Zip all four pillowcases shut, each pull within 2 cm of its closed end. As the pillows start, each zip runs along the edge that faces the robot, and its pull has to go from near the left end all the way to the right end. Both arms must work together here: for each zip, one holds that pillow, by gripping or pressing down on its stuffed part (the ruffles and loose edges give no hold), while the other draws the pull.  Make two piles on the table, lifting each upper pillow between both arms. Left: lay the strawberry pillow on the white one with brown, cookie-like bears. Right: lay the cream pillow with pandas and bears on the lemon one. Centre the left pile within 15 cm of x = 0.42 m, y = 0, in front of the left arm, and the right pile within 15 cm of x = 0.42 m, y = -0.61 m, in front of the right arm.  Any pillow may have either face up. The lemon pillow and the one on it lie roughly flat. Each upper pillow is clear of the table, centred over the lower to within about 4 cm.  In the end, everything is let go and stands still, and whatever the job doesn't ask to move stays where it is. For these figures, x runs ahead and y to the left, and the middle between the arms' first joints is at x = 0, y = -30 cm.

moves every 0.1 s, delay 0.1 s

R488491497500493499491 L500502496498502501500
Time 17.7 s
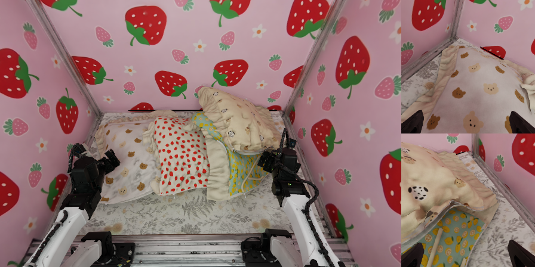C551 R578674361526554580592510463095 L399672361472537589586468540095

R476482493501487498491 L501504492496503501500
R473478492501485497495 L502504490495504501500
R469470492502482497490 L501506489494504502500
R468468492502481496490 L501507488493505502500
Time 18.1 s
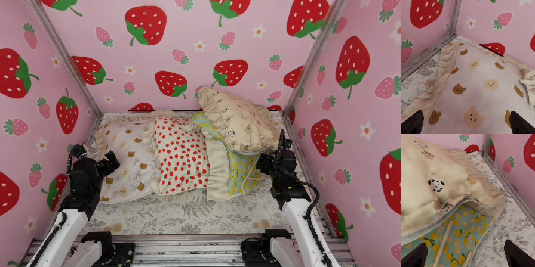C551 R572671359518553583596509473085 L399673359475539588587469539095

R470473492501483496495 L501506489494505502500
R468473490501481496491 L501505488494505503500
R467472489501481496491 L502505488494506503500
R471474490501482496495 L502505489494505503500
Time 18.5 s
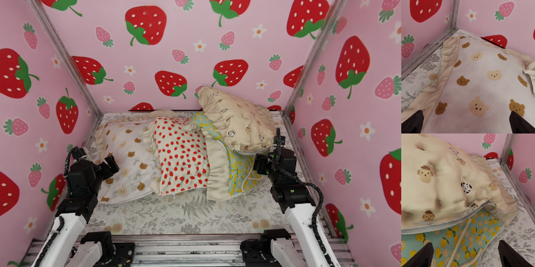C551 R563663356505552586599506491072 L399675355477544587589473537095

R468473490501482496491 L501505489494505502500
R466473490501481496491 L502506488493506502500
R468475491501483497495 L501503490494505502500
R466481495501484497490 L502502490495506502500
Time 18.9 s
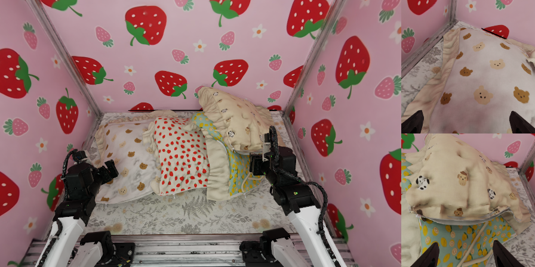C551 R552655353490550586599503510062 L399677351480549585591477535095

R462489499500485498490 L503500490495506502500
R459492501499486498495 L502499490495506502500
R459493505500488498490 L502499490495506503500
R460490507502490499490 L502499490496505503500
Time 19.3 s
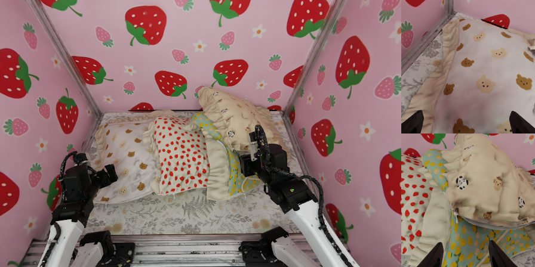C551 R539654352475552582596502528050 L400679348483554582592480532095

R460489510503491500495 L502500489496505502500
R472485510504495502500 L502499492497504502500
R471482511505496503490 L501499493496504502500
R467483511505494503490 L502498492496505502500
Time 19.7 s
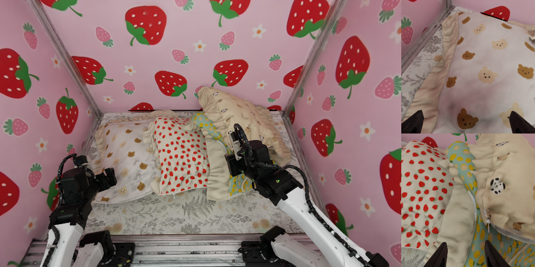C551 R527657353467556576592500540041 L400680345485557581594483530095

R458481511505492504495 L501498491496505502500
R468483511505494504500 L501497493498504502500
R467483511504494504491 L502498493497505502500
R464482511504493504491 L502498492497505502500
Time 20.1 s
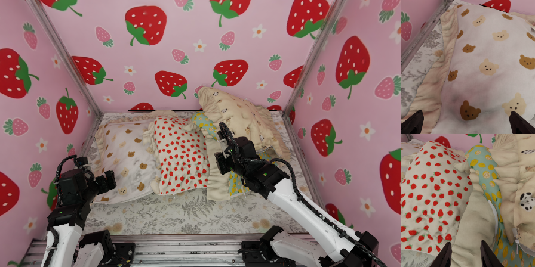C551 R516657355461557572588499548032 L400681342486561578595486528095

R454482512504490504494 L501498490496505502500
R464484509504493504500 L502497493498504501500
R464485508504492504490 L502497493497505501500
R461484508504491504491 L502498492497505501500
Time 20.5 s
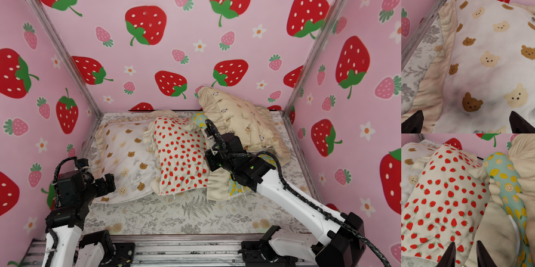C551 R505657358455557569584500555023 L400683340488564576596488525095

R453483510504489504495 L502498490497505502500
R462485508504491503500 L503498493498505502500
R463488508504491503493 L503498492497505502500
R461489510503491503493 L502499492497505502500
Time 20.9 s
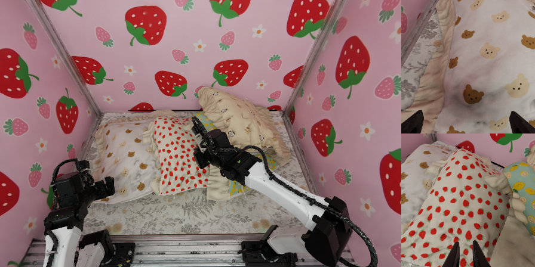C551 R493657360449557564578500562013 L401684337490567573597490522095

R452490512503490503500 L501499490496505502500
R463490509503492503500 L502497493497504501500
R464494509504493503500 L502497492497505501500
R464496511504494503500 L503498492497505501500
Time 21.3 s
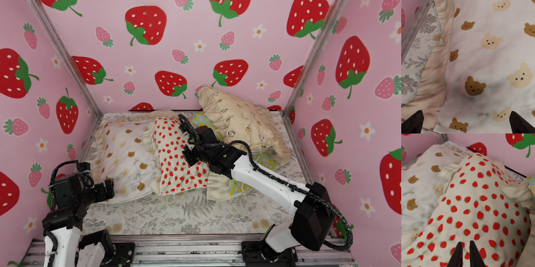C551 R483659362445558560574501567010 L401685334491570571598492520095

R455498515504494504500 L502500490496505501500
R464498512504495503500 L503499492498505501500
R464498511504496504500 L503499492498505501493
R462496513504496504500 L504500491497505501493
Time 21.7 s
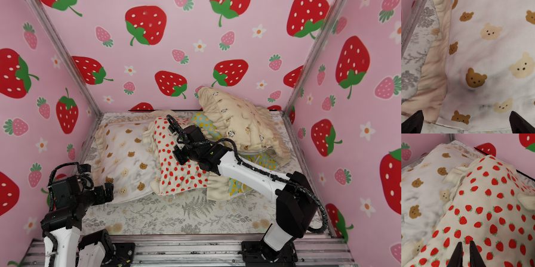C551 R473664366442558557571501571010 L401686331493573568598494517093

R454497517504495504500 L504502489496504500500
R464498513503496504500 L503500491497503500500
R465501511503496503500 L502501490497503500485
R463501512503496503500 L503503489496503500485
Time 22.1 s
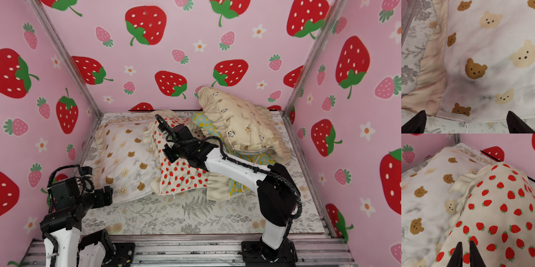C551 R462667369440558556568501573010 L401688328494576564599495515082

R454500515504495504500 L503505487495502499492
R464500511503495503500 L504504489496502499500
R465503510502495502500 L503505488496502499485
R463503511503495502500 L504507487495502499485
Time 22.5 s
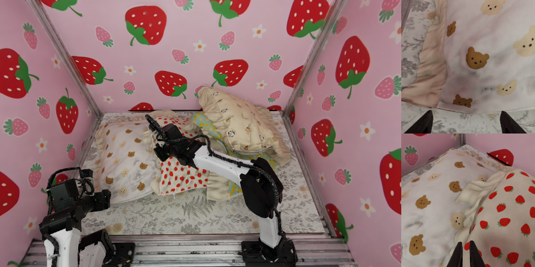C551 R453670373438556554566501575010 L401690326494579561599496514071

R455505514503495503500 L504509485494502499492
R465507508502495501500 L504508488495502498500
R465509508501495501500 L504510487494501498484
R464507509501495501500 L504512485494501498484
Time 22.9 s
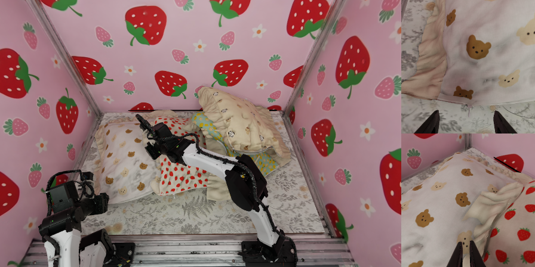C551 R442674377435555553564501577010 L401691322494581558599497514056

R459507512501495501500 L505514484493502498492
R468511506500496500500 L505513486494502498500
R473515503500496499490 L506513487494502498485
R477513501499496498490 L506512488494502498485
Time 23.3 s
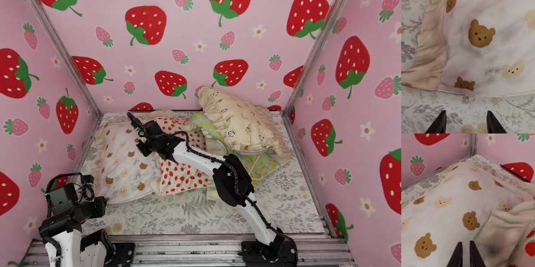C551 R432675381433553552561501579005 L401694319494584554599497514041

R476508504500496499500 L505511489495501498492
R479508502500496499500 L504510489495501498500
R484510500500497499500 L503509490496501498500
R486511499499497498500 L503509491496501498500
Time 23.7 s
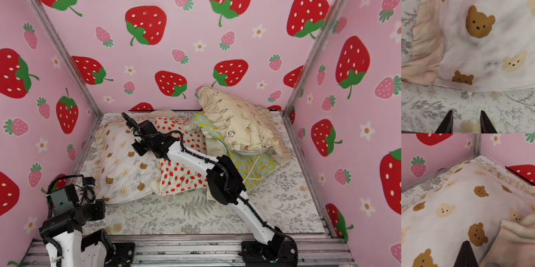C551 R425678384432553550560501580000 L402695317495586551599497514031

R487509499499497498500 L504508492496501498500
R487508499500497499500 L505508493497501498500
R488508498500497499500 L505507493497501498500
R487509498500497499500 L505508493497501498500
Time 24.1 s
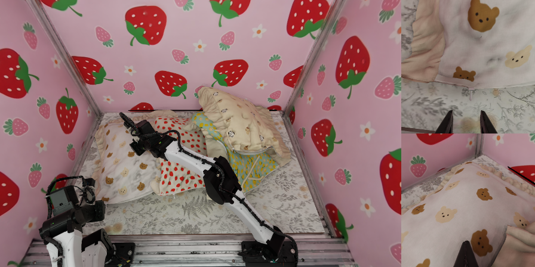C551 R423679385431553550559501581000 L402696316495587550599497514031

R489508498500497499500 L504507494497501498500
R492508496499498498500 L504506494497501498500
R495507496 L503505495498501498500
R494504496 L503505495
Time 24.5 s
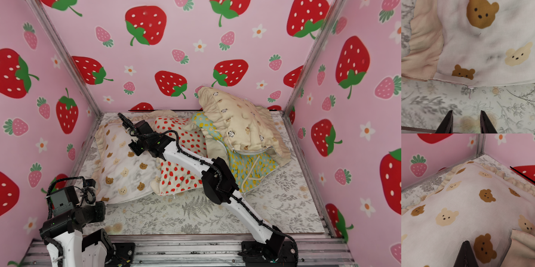C551 R421680385431553549559501581000 L402697315496587549599497514031

R495505496 L504505496
R495506496 L504504497
R496507497 L504503498
R497504498 L502501499
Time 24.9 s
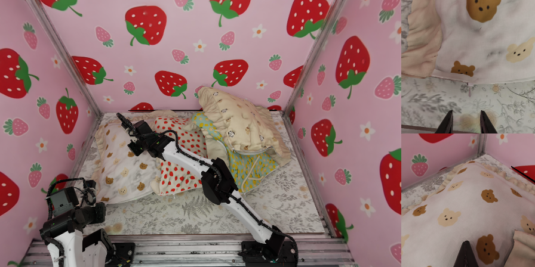C551 R421680384431554548558501581000 L402698314497588547599496514031

hold
R500497500
R500496501
R500497501
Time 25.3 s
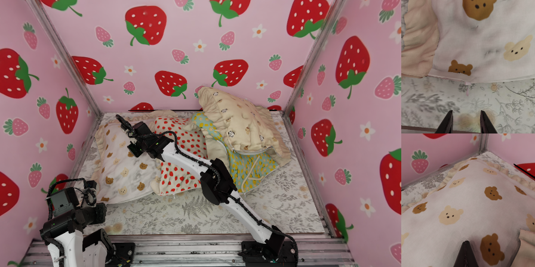C551 R420682384431555547557501582000 L403698314498588547599496513031

R500497501
R500497501
R500497501
R500497501
R500497501
R500497501
R500497501
R500497501
R500497501
R500497501
R500498500
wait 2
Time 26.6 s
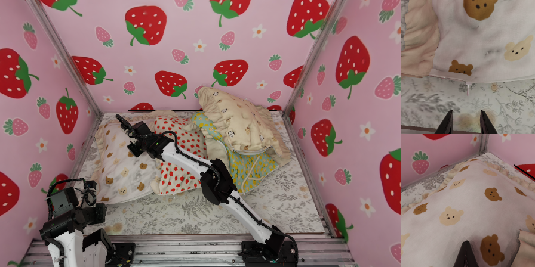C551 R420681384431554548557501582000 L403698314498588547599496513031

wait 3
R501507500500500499506 L500508504
R501511499499500498500 L501515508
R501513499 L500516509
R501514499498500498500 L498512511501499501495
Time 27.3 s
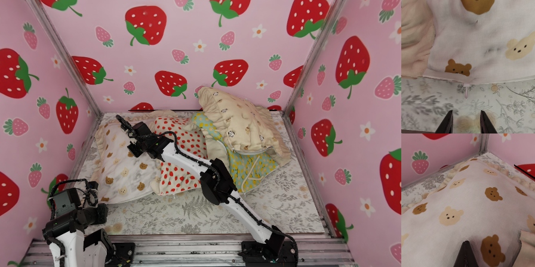C551 R420682384431554548557501582000 L404702315500589546599495511031

R501518500498500497500 L495508511501498502495
R501521499498500497500 L495508511
R501520499498500497500 L496505508
R501523499497500496500 L495504507501498501495
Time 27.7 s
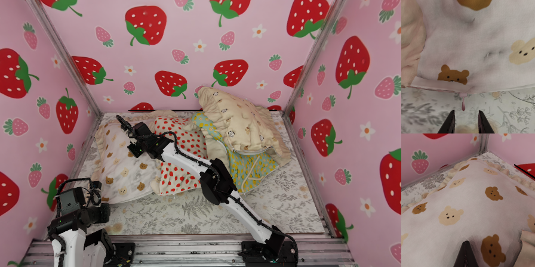C551 R420682384431554548557501582000 L404705317499589546599495511026

R502525499497500495500 L496504507501498501495
R502528499497500495500 L497506507
R502531499496500495500 L497506507
R502532499496500494500 L497504506
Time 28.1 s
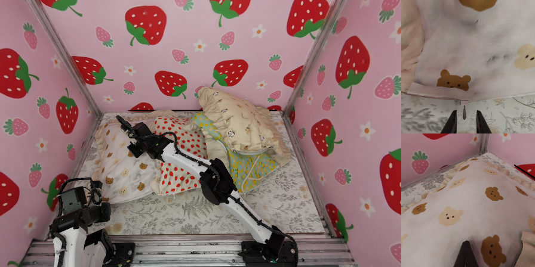C551 R420682384431554548557501582000 L403707318499589546599495511022

R502531499496500494500 L497501505501498502495
R502531499496500494500 L497500504501498502495
R502531499496500494500 L497500503501498501494
R502531498496500494500 L497500502
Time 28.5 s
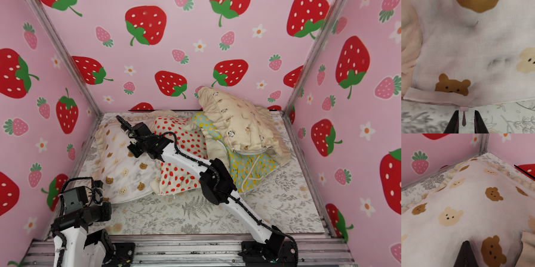C551 R420682384431554548557501582000 L403708319499588547599495511016

R503531498496500494500 L498500502
R503531498496500494500 L498499501
R504530498496500494500
R503530498496500494500
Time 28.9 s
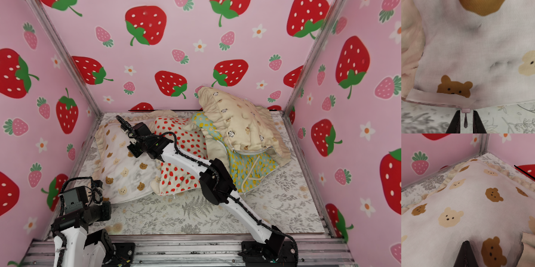C551 R419682384431554548557501582000 L403708319498588547599496512015

R504530498496500494500 L500500500500500500495
R504530498496500494500 L500500500500500500495
R504530497496500494500 L500500500500500500495
R504530497496500494500 L500500500500500500495
